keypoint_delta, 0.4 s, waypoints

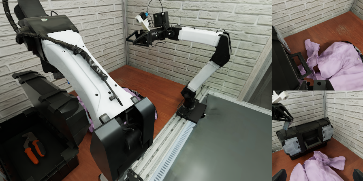R -23 199 715, -91 11 -41, -40 9 91, 90. L -243 207 453, -25 58 78, 94 -5 33, 23. Camera 606, 0 58 82, 100 0 0

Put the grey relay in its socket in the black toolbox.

R521527511443514568520522595 L433495432418533437469530438
